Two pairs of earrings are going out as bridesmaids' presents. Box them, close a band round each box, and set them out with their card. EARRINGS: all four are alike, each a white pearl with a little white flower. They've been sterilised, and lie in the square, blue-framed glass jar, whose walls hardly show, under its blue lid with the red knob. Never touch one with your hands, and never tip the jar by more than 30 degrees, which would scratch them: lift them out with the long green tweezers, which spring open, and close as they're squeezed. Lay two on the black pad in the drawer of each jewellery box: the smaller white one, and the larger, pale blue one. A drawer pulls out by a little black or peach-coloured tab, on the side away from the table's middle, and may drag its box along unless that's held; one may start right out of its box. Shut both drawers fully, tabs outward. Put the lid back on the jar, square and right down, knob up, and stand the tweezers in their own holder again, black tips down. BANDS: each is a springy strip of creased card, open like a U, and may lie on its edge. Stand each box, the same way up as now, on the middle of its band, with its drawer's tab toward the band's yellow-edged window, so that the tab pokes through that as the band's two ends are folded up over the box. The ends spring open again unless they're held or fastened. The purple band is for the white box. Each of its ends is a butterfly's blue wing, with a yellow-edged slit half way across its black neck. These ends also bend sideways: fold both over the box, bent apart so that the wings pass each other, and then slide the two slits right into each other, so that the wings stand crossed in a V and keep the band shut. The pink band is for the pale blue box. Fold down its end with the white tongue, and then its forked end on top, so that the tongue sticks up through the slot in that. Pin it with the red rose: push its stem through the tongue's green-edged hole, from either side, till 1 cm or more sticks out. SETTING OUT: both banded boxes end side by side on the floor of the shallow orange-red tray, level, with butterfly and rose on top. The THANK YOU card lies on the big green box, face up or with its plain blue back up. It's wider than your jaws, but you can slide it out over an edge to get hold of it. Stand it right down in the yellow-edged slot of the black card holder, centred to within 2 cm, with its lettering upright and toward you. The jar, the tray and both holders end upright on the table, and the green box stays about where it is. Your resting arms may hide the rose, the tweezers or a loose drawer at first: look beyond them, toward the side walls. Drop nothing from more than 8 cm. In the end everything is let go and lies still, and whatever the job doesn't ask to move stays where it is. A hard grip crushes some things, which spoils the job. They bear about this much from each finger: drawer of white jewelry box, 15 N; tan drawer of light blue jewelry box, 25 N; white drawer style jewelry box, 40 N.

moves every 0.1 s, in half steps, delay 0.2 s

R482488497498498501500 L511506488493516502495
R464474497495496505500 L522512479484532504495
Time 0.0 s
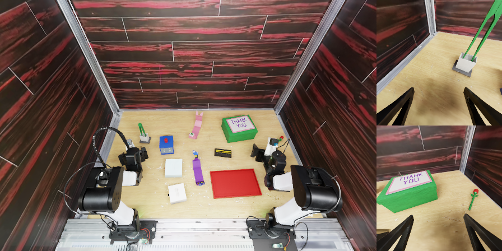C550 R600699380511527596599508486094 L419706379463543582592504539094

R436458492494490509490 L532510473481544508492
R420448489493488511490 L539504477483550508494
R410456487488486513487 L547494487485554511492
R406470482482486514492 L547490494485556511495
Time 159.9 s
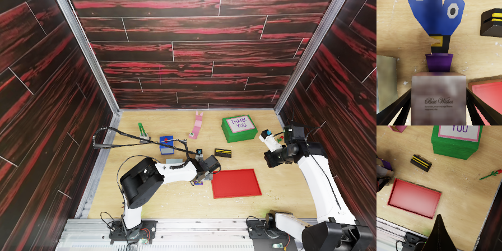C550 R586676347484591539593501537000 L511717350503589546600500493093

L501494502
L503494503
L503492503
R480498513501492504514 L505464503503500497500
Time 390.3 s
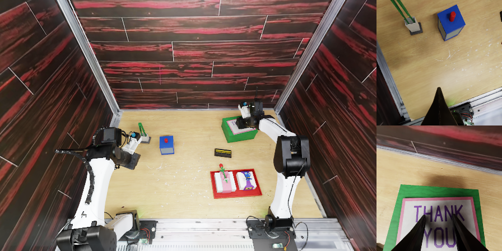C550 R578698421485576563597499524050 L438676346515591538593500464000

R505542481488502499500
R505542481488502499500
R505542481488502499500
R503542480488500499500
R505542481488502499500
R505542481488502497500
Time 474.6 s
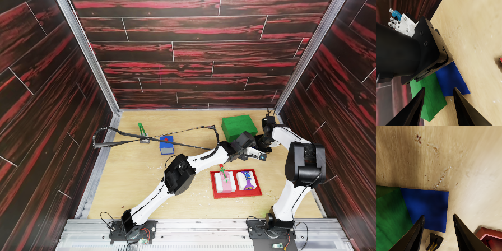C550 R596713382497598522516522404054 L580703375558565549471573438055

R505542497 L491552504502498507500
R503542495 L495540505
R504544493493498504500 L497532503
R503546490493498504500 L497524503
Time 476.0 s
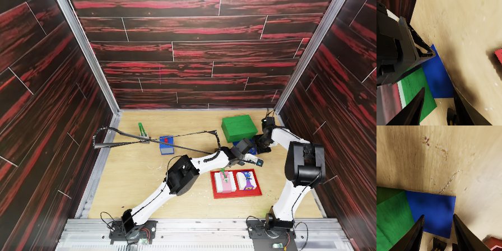C550 R596716383497597524516524404054 L579711375555567550470572438055

R501508498 L496514501
R501506498 L496514501
R501506498 L496510501
R500506500 L498504501
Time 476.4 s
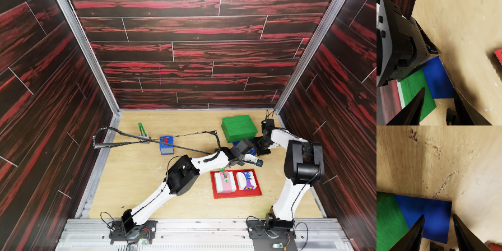C550 R596718382496598522516522404054 L578712375555567550469572438055

R501506498
R501506498
R501506498
R501506498
R501508498
R501506498
R501506498
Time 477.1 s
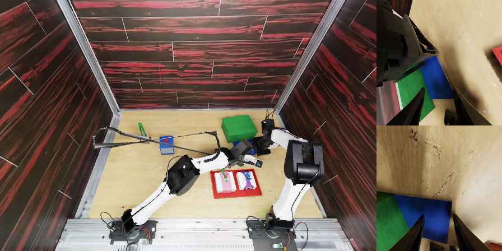C550 R596718382496598522516522404054 L578713375555567550468572438055

R501506498
R501506498
R500506500
R499510502
R499512502
R498514506
R497514510
R498514514
R497514518
R496512522
R496510522
R495510519
R494508515
R495508513
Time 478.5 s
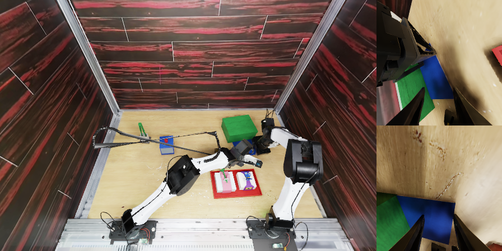C550 R596718384496598521516522404054 L578713375555567550468572438055

R495508513
R495508513
R495508513
R495508511
R497508512
R497508512
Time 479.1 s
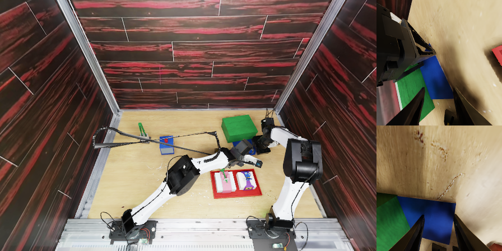C550 R596719384496598521516521404054 L578713375555567550468572438055

R497508510
R497508512
R497508510
R497508510
R497508510
R497508512
R497508510
R497502518508500500500
R500498525516500502500
R498494531518500501500
R496492538520498501500
R496488538520498501500
R497486536518498501500
R495480536518498501500
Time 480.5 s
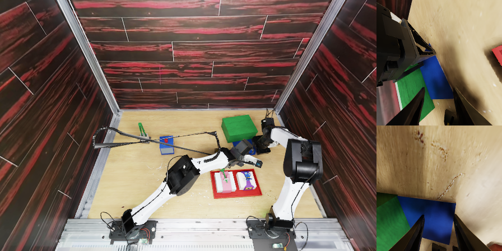C550 R596718384496598522516522404054 L578713375555567550468572438055

R495476536518498501500
R495472536518498501500
R497468536518498501500
R497462536518498501500
R497458536518498501500
R495452536518498501500
R495446536516498500500
R495442536516498500500 L501498504
R497438536516498500500 L504498509
R496438538518498501500 L508498517
R496438538518500501500 L514498524
R496440538518498501500 L515506531
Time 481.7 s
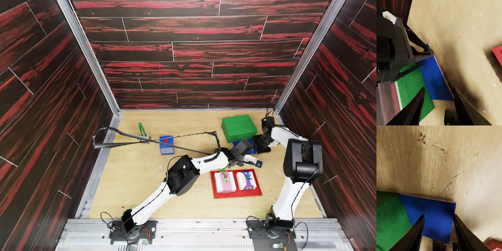C550 R596716384496598520516521404054 L579712375555566550469573439055

R496442538518498501500 L507526535496502507500
R496446538519498499500 L498540532493502511500
R494450538521498499500 L494542530493502511500
R496452538521498499500 L494540517493502511500
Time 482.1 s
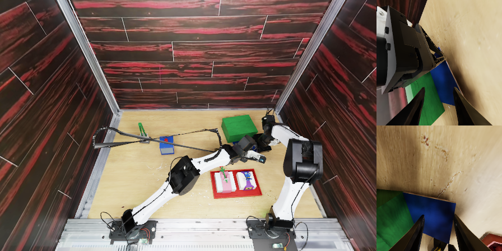C550 R596715385496598519516520403054 L583708381558563553472576441055

R498452539521500499500 L496534509494502509500
R498456532518500501500 L498532501494504507500
R499458527515500500500 L496532499494504507500
R499462520513500499500 L496532499494504507500
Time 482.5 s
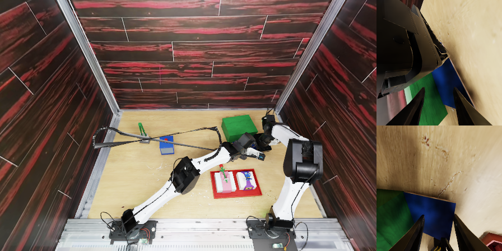C550 R596714385496598519516520403054 L583709384556564553471575440055

R498464516511500499500 L496530501495502505500
R498464516511500499500 L496530501495502505500
R498464516511500499500 L496530501495502505500
R498464516512500501500 L496530501495502505500
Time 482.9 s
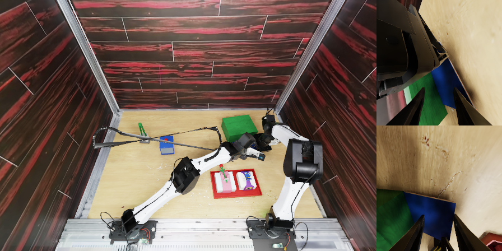C550 R596714385496598519516520403054 L583709383556564552470574440055

R498464516512500501500 L496528501495502505500
R496464515512500501500 L496528501495502505500
R496464515511500499500 L496528501495502505500
R496464515511500499500 L498528501495502505500
R496464515511500499500 L498528501495502503500
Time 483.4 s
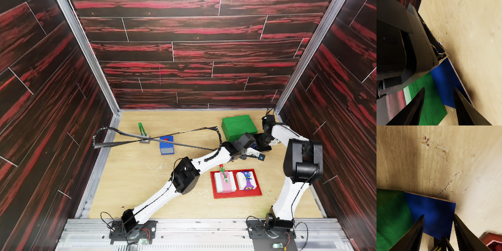C550 R596714385496598519516520403054 L582709383556565552470574440055

R498464516512500501500 L496528501495502503500
R498464516512500501500 L496530501495502505500
R498464516512500501500 L496528501495502503500
R496464515511500499500 L498524501495502503500
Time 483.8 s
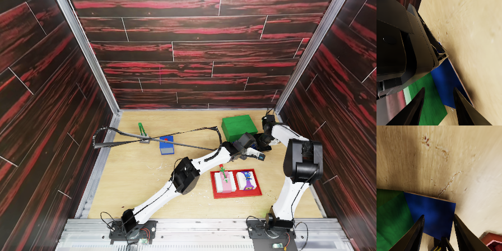C550 R596714385496598519516520403054 L582710383555565552469574440055

R496464515511500499500 L498526501495502503500
R496466515511500499500 L498524501495502503500
R498466516510500501500 L498524501495502503500
R498466516510500501500 L498524501495502503500
R498466516510500501500 L498524501495502503500
R498466516511500499500 L498524501495502503500
R498466516511500499500 L496524501
R498468514511500499500 L494520500
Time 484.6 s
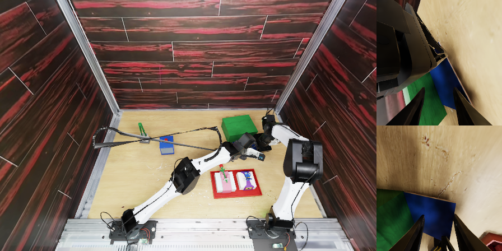C550 R596714385496598519516520403054 L583710383556565551469574440055

R499472510508500500500 L496512501
R498478506 L498508499
R499480504 L499508498
R497480503 L499508498
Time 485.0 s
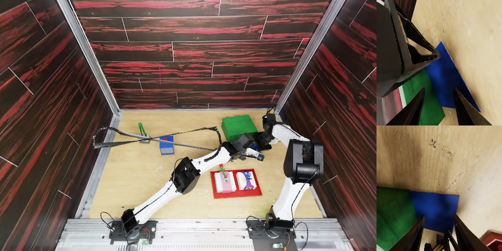C550 R596713386495597522516523404054 L582712384555566551469573439055

R499480502 L498508499
R499480502 L499508498
R499480502 L499508498
R497480503 L498508499
R497480503 L499508498
R499482502 L498508499
R501486498 L498508499
R501488498 L499508498
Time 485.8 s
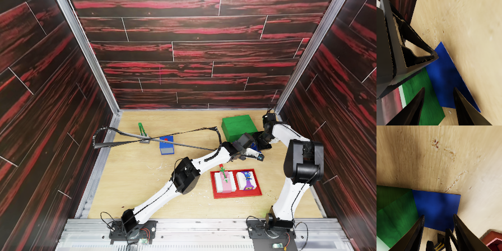C550 R596711387495597524516524404054 L582712384555566550469573439055

R499488498 L499508498
R499488498 L499506498
R499488498 L498506499
R499488498 L498508499
R499488498 L498506499
R499490498 L498506499
R501496498 L499506498
L498506499
L498506499
